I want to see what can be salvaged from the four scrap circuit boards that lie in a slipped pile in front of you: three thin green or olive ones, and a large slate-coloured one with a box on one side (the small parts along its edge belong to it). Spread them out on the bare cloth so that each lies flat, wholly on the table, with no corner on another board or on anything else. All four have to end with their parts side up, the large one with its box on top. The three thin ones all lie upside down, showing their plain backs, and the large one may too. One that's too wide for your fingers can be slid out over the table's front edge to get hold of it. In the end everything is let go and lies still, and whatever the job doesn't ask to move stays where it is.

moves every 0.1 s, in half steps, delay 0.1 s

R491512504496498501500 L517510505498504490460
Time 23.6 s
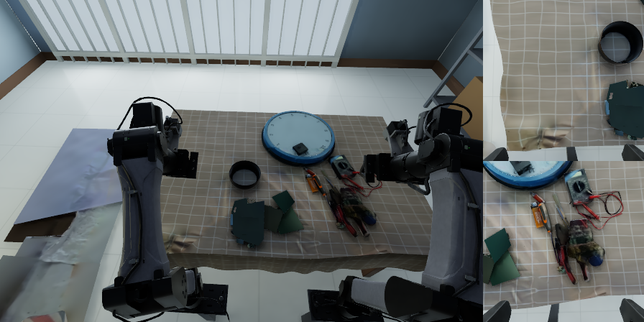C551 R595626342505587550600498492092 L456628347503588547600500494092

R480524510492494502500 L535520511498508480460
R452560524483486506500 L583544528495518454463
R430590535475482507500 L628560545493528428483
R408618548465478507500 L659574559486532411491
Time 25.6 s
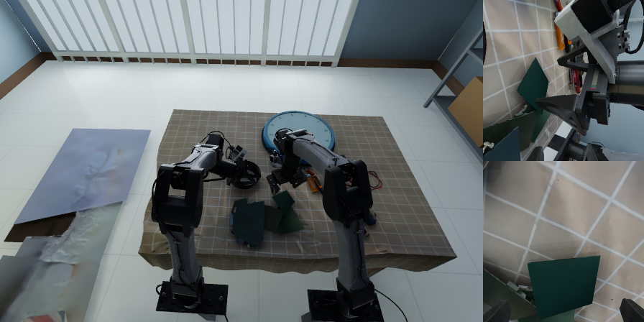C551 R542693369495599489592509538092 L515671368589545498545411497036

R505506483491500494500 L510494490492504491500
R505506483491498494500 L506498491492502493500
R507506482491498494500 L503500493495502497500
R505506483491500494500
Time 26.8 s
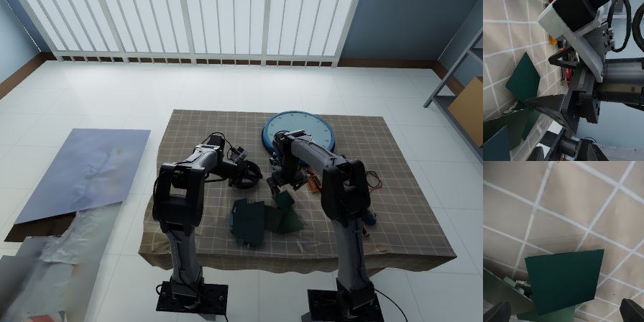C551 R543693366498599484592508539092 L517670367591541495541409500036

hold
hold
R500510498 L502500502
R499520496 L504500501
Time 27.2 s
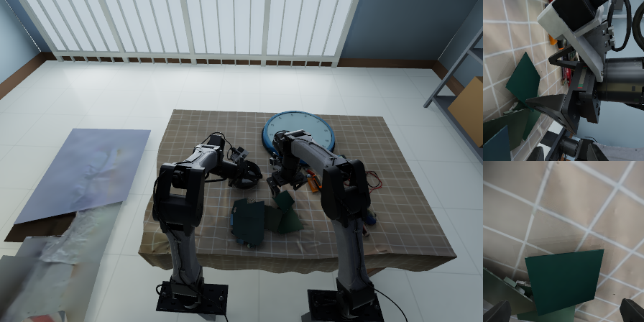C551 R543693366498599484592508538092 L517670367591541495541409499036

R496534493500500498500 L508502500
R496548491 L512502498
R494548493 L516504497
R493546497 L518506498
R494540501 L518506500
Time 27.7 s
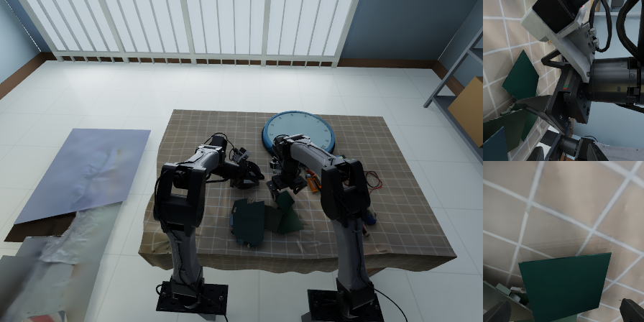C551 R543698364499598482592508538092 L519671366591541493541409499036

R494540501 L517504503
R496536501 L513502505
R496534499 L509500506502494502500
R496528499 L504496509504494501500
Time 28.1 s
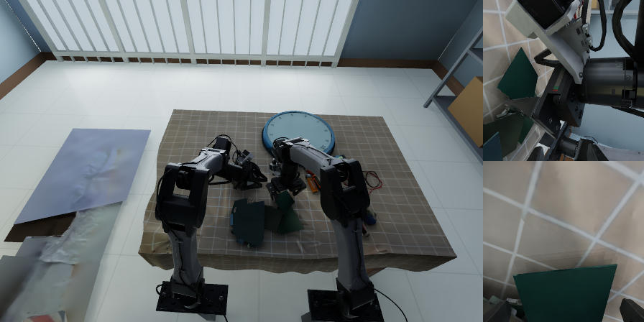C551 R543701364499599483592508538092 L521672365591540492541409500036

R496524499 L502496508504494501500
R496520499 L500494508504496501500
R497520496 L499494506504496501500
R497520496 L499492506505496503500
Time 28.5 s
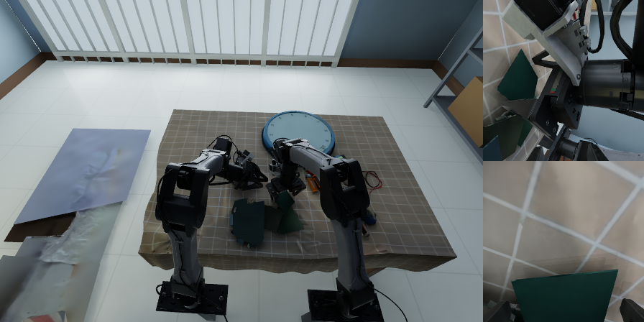C551 R543701365498599484592508538092 L522673365591540493540408501036

R497520496 L499492504
R498516498 L498492502
R498510500 L500490500
R500504502 L500488500
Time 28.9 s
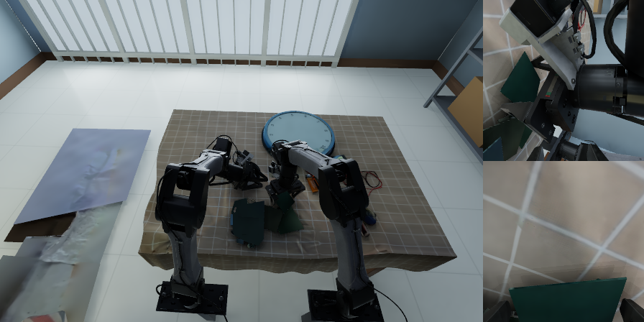C551 R543703364499599484592507538092 L522673366591541494542409501036

L502492500
hold
hold
hold
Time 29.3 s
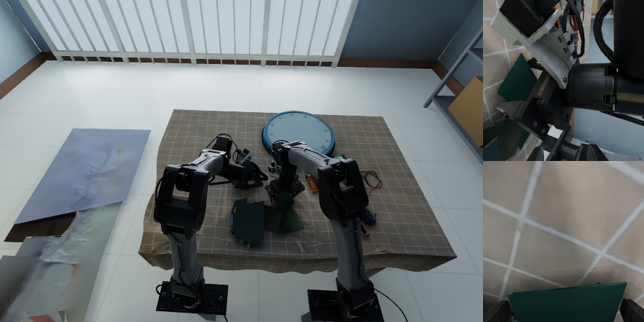C551 R542704364499599484592507538092 L522672366591542495542409499036

hold
R500498498498500500468
R500498498498500500468
R500498498498500500482
R500498498498500500487
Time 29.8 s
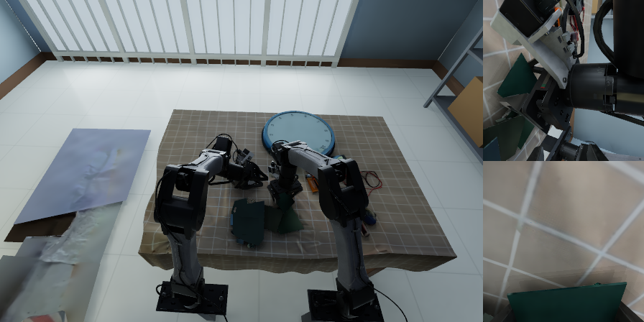C551 R542704364499599484592507538074 L522672366591542495542409499036

R500498498498500500487
R500498498498500500487
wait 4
R502490500
R502482500
R502466500500506500490
R500452502502512500490
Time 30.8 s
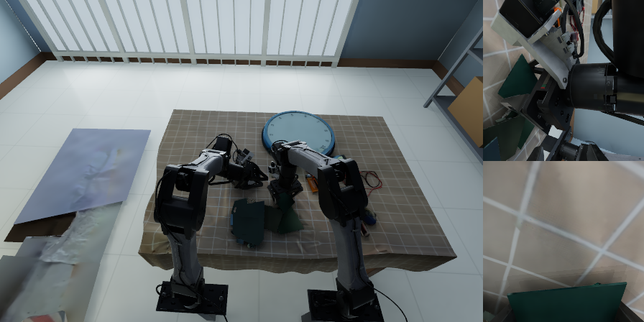C551 R543703364500599483592507538074 L522672366591542495542409499036

R503446505504554501490
R508444507504592501490
R509438506501632506490
R510428508502656512490
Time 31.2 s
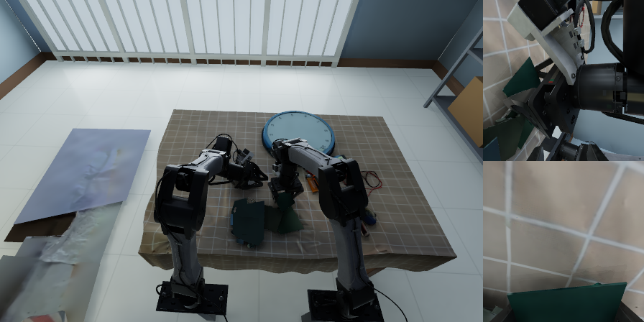C551 R543701363498598481599505515074 L522672366591542495542409499036

R512422508499666515490
R506424511498668519490
R500434518494664522490
R498444521491662524490
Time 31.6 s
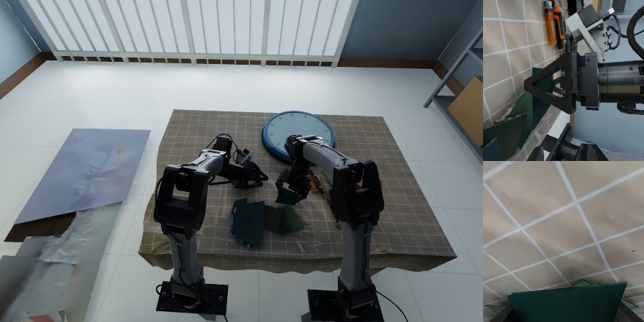C551 R547695362484597484581503442074 L522672366591542495542409499036

R499450523489646527490 L511504504
R499450525492632528490 L524508507502500498500
R496452527497600525490 L550518506
R491454526503572524490 L569530508502498498500
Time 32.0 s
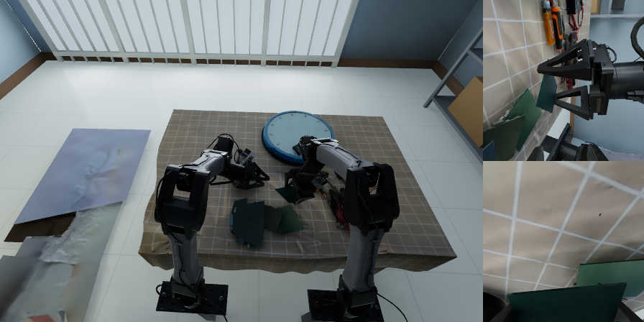C551 R549692362470595490525497403074 L524672365591541495541409498036

R489458525510544518490 L573536507
R490462519513526514490 L568538510
R492462518515514511490 L552540516498494502500
R493460518517510511490 L543540518496494503500
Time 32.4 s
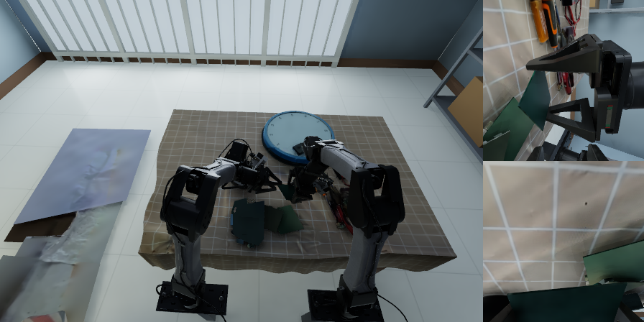C551 R548692363465593494504495400074 L535675363591540493540408497036

R493460518517506511490 L530536518496494503500
R493462516516506509490 L522530518498494502500
R495464515514504507490 L513524516498494502500
R496476511509502506490 L507524515498494502500
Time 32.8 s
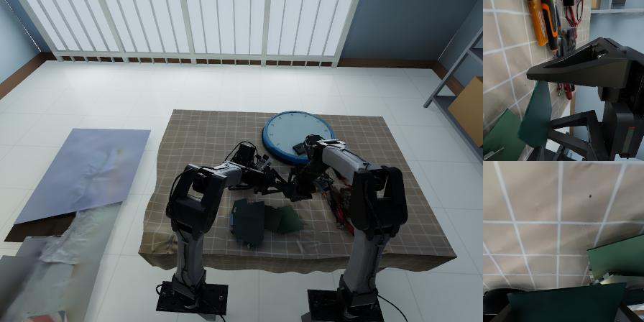C551 R548690364463593498501498400074 L540677363591540493540408497036

R495482507507500505490 L502530510495494505500
R493484506505498505490 L500532508493494506500
R492488502503498505490 L497536507491494506500
R492490500 L497538505491496508500
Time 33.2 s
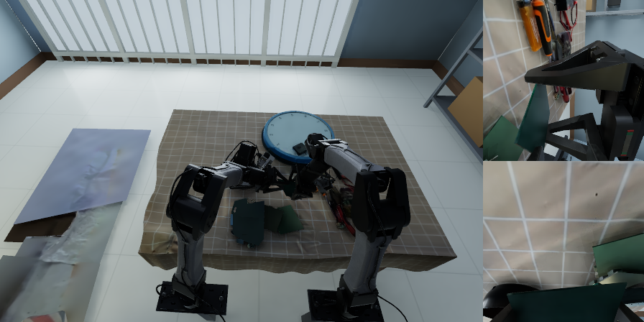C551 R548688365463593501499500400074 L541676364592539494538408495036

R494490499 L496538503491496508500
R493492497 L494536501491496508500
R492490500 L494534501491496508500
R492490500 L494534501491496508500
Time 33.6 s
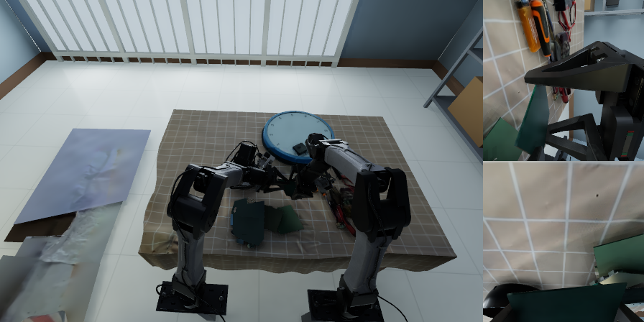C551 R549688365462593501499501400074 L542676364592538494537407495036

R494490499 L494532499491496508500
R494490499 L492530500492496510500
R494492499 L492530500492494510500
R494492499 L492528500492496510500
R494492499 L492528500492496510500
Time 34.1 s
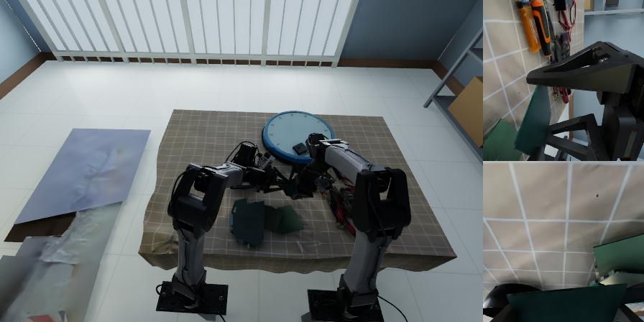C551 R549688365462593501499501400074 L542676365593537494537407495036

R496492499 L494528499494496509500
R496492499 L494526501493496508500
R496492501 L494524501493496508500
R498494500 L494524501493496508500
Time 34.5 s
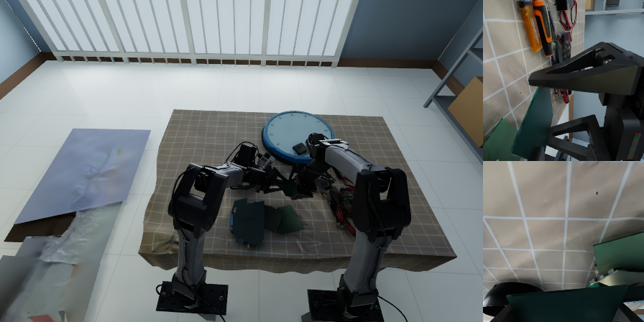C551 R548688365461592501499500400074 L542677365592537494537407495036

R498494500 L494522501493496508500
R498494500 L494520501495496507500
R498496500 L494520501495496507500
L494520501495496507500
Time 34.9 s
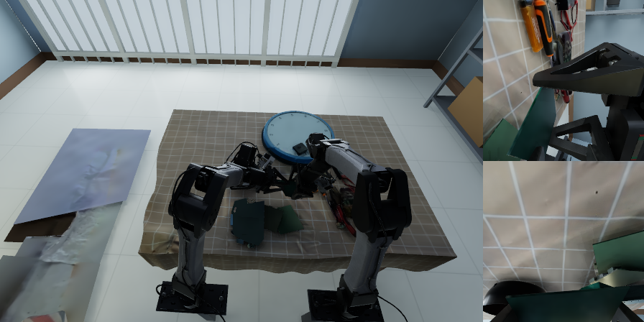C551 R548687365461592501499501400074 L542677365592538494537407496036

L494520501493496508500
L494520501493496508500
L494520501495496507500
L494518501495496507500
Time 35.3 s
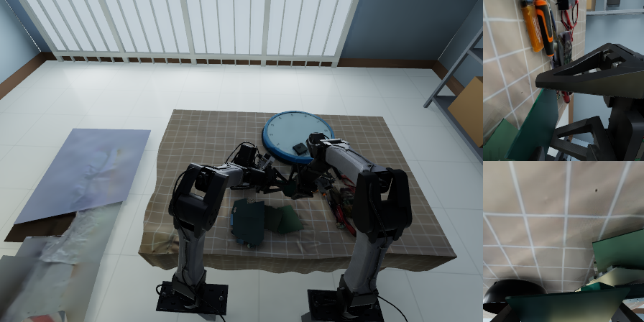C551 R548687365461592501499501400074 L542678365592538493537407496036

L494518501495496507500
L494516501495496507500
L494516501495496507500
L494516501495496507500
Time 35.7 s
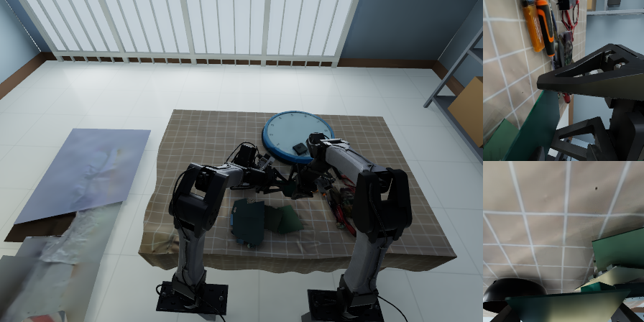C551 R548687365460592501500501400074 L542678365592538494538407496036

R501502504 L494516501495496507500
L494516501495496507500
R501502504 L494514501495496507500
R501504504 L494516501495496507500
R501504504 L494516501495496507500
R500504502 L494514501495496507500
R500504502 L494514501495496507500
R502504502 L488510500495496507500
R502504502 L484506501495496507500
R502504502 L472496502495496507500
R503504504 L463488500497498505500
R503504504 L451480502
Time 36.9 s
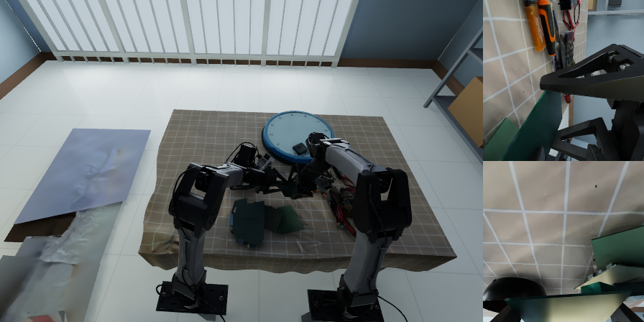C551 R547687365460592501500501400074 L541678364592538493538408497035

R507504505 L444472504500498500500
R511502506502504502490 L446470507502496498500
R515500505501504504490 L453470508
R511492504501504514490 L466470505505498497500
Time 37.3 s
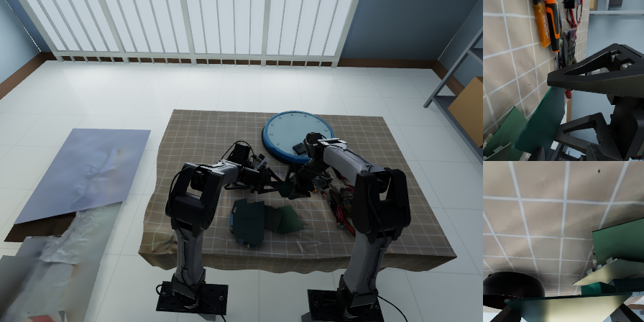C551 R545686365458591500502501400074 L536678365592538493538408500035

R504486501501502524490 L478470503505500497500
R501490496499500525490 L492456502512504491500
R496502489497496525490 L502448500516508487500
R497510486496496519490 L503444504519508484500
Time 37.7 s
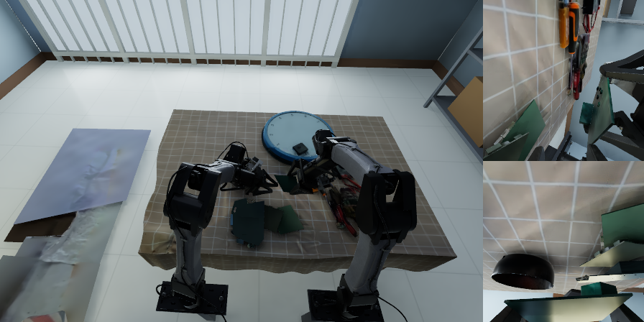C551 R546680367446584505498504400074 L532681365590544494544411507035

R497516484495496515490 L505442503519508484500
R501524484493496508490 L505444503517508484500
R500530482492496502490 L507444503515508485500
R504534481491496496490 L507450503513506485500
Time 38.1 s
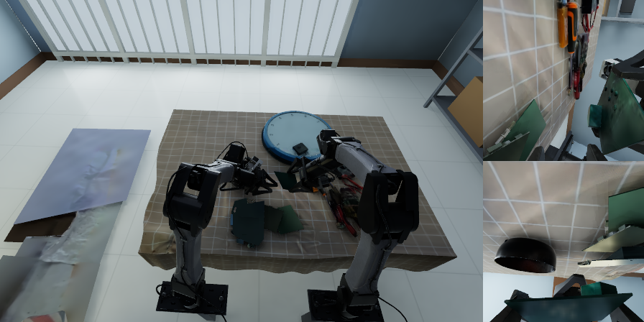C551 R544677367437578506498506400074 L531680365590543494543410504035

R506536480491498494490 L507462503510504490500
R508536482491498494490 L505476505507502492500
R507536482491498494490 L503490505
R507532484492498493490 L501496506
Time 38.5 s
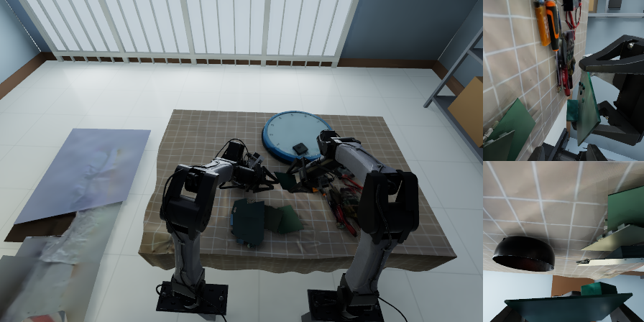C551 R544678367437577505499505400074 L532675364592538494538408499035

R506526491494500493490 L501500506
R507520494495500495490 L499500506
R506516499 L501500504
R502512502 L501502504
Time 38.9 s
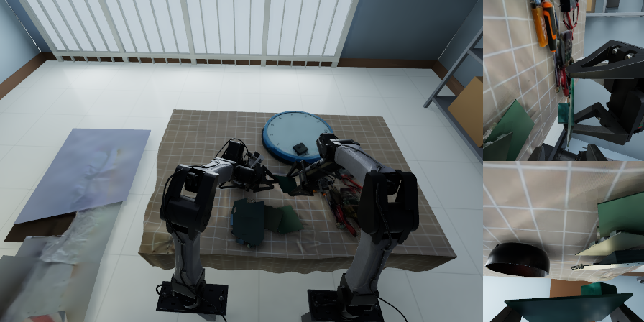C551 R545680365438578503500503400074 L532675365593537494537407498035

R502510502
R502510500
R500508500
L500504502
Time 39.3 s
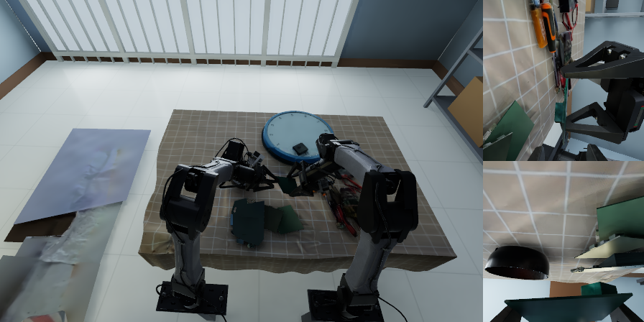C551 R545681365438579502500503400074 L532674365593537494537407498035

L500504500
L500504500
L500506500
L500504500
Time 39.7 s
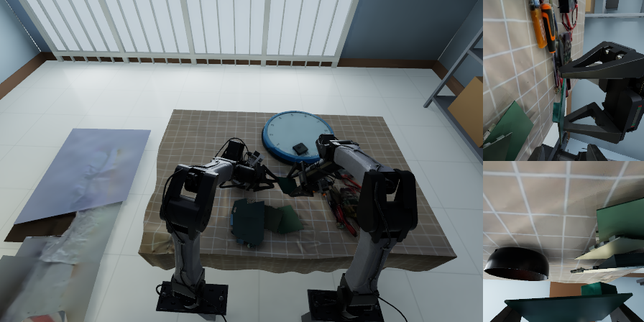C551 R545682365438579502500502400074 L532674365593537494537407498035

L504506499
L508508500
L516512501502500498500
L527516503503500495500
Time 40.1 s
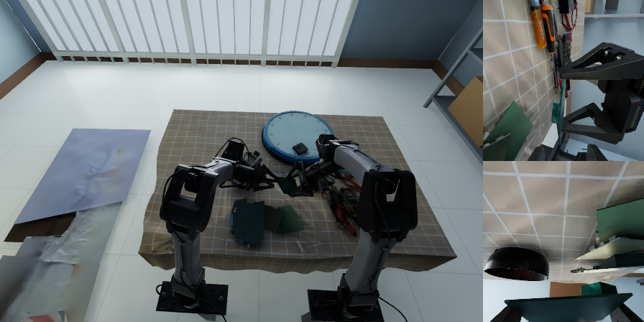C551 R545682365438579502500502400074 L532674366593537495537407499035

L530524498
L534538489495502497500
L527546484490502500500
R496496499 L523548485490500500500
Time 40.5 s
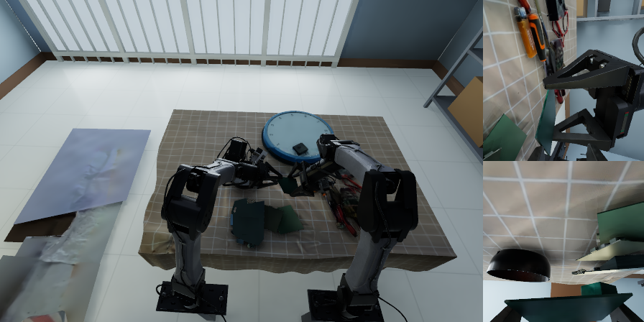C551 R546682365439579503499502400074 L536672368594534497533406495035

R489494498 L517544482490500502500
R487492497 L514540481493502504500
R487490497 L512538481493502504500
R487490497 L512538481495504505500
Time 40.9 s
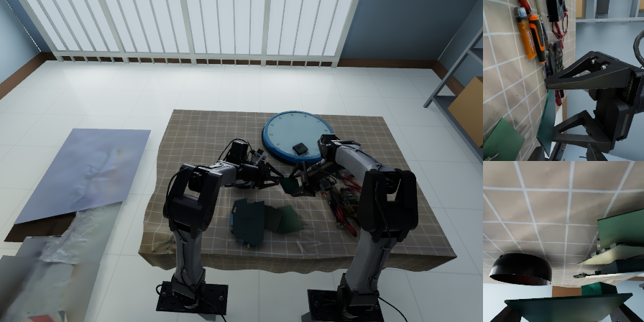C551 R547683366441580503498502400073 L537673368595532497532405497035

R487492497 L512540481495504505500
R487492497 L512538481495504505500
R487490497 L510538481495504505500
R487490497499498506490 L509532484495502505500
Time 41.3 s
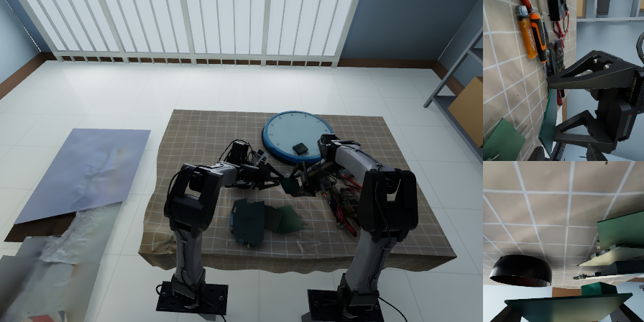C551 R547682365440580503499502400073 L538675367594533496533406497035

L497514495
R519504504501504494490 L488496509
R521504504500504492490 L488490513
R519504502500504492490 L490490510
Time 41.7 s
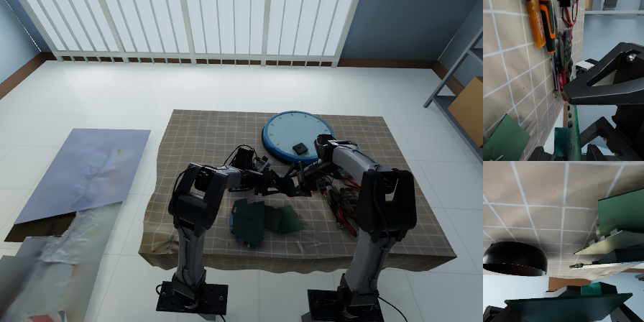C551 R543681365436577501501502400073 L540679364593535493535406500035

R517504503500504492490 L491490508
R517504503500502492490 L496490503
R513504501501502494490 L498490500
R506500501 L500490500
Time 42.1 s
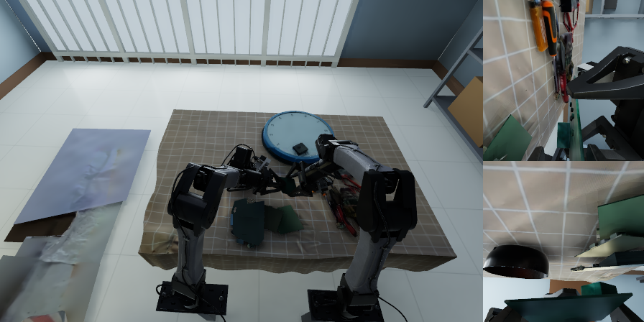C551 R544682365437578502500502400073 L539679365594535494535406500035

L500490500
L500490500
L500490500
L500490500
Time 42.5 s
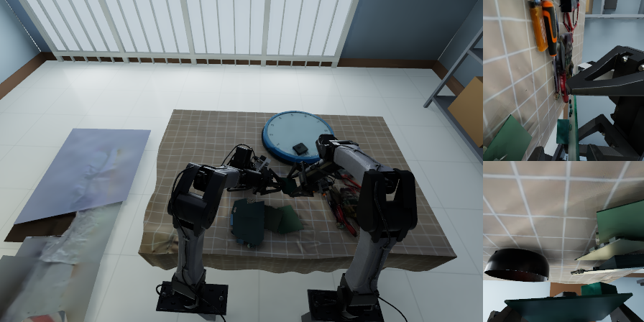C551 R545682365439579502500502400073 L539679365594535494535406500035

L500492500
L500496500
hold
hold
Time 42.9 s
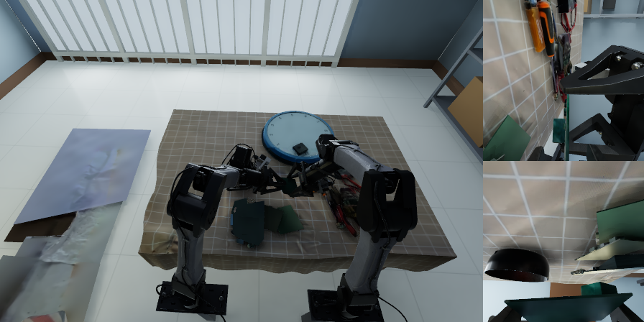C551 R545682365439579502500502400073 L539678365594535495535406499035

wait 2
L500500500500500498465
L500500500500502498465
L500500498500502498486
hold
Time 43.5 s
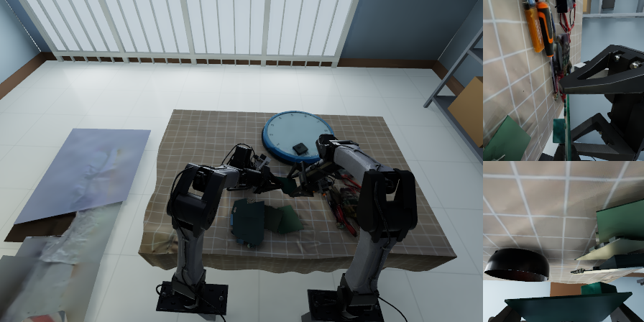C551 R545682365438579502500502400074 L539678365594534495534406498003

hold
hold
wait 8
R500500502502500500516
R500500502502498500516
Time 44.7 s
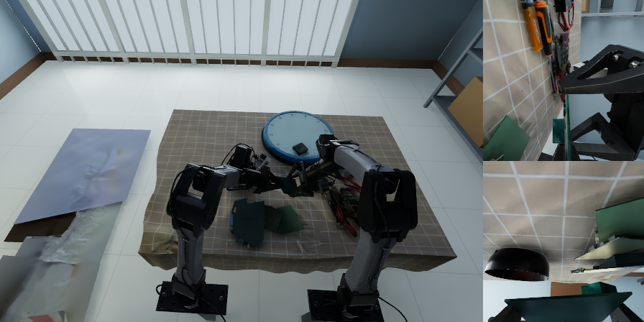C551 R545682365438579502499502400075 L539677365594534494534406497003

R500500502502500500513
R500504502
R500506502
R500506502
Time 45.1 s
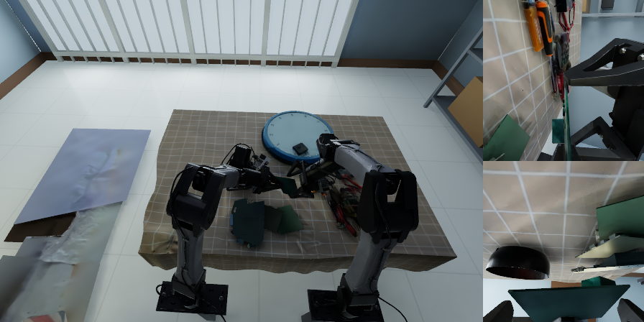C551 R545681365438579503499503400088 L539678365594534494534406498003

R500506502
R500506500
R506500499
R512492498
R524474497
R536458497
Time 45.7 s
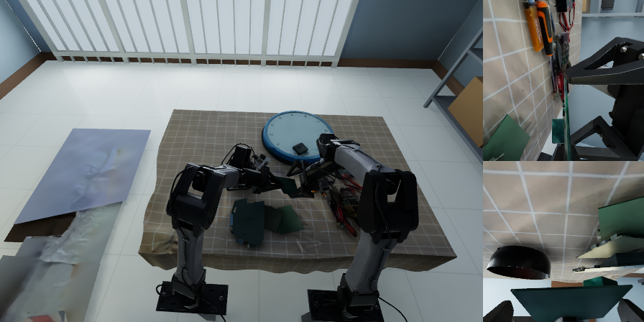C551 R546681365438579503499503400088 L539678365594534494534406498003

R537454492 L493496506513500501498
R530462486494498499500 L486492509523500501498
R514478477494494501500 L459476521556502505498
R503486477494494501500 L438462533588504508498
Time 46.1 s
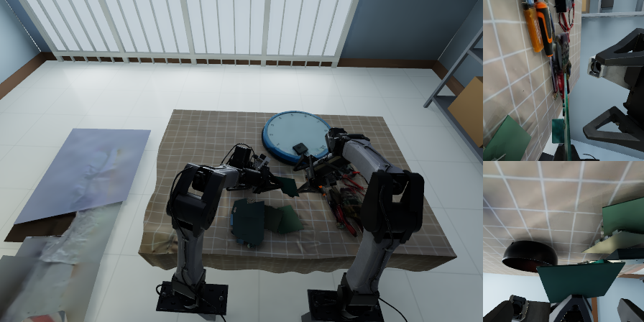C551 R551675367439579506498506400088 L538678365594534495534406495003

R485494479522474508500 L404442549624506517498
R471496479550454516500 L387424556648508524498
R446500468583430528500 L374428561659508538498
R430502466608414537500 L369444560660508550498
